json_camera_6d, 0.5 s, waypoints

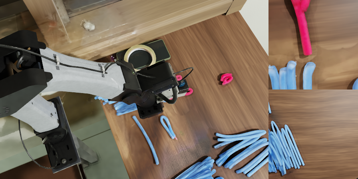R 221 347 348, 45 15 88, 35 88 -33, 92. L 62 43 777, 34 25 91, 25 91 -34, 23. Camera 758, 0 -34 -94
{"right": {"position": [0.221, 0.347, 0.348], "rotation": [0.820, -0.458, -0.344, 0.350, 0.876, -0.333], "gripper": 0.092}, "left": {"position": [0.062, 0.043, 0.777], "rotation": [0.905, -0.344, -0.249, 0.251, 0.906, -0.342], "gripper": 0.023}}

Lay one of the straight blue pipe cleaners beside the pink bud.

{"right": {"position": [0.221, 0.347, 0.348], "rotation": [0.819, -0.458, -0.345, 0.350, 0.876, -0.333], "gripper": 0.092}, "left": {"position": [0.063, 0.044, 0.779], "rotation": [0.907, -0.351, -0.231, 0.261, 0.902, -0.343], "gripper": 0.022}}
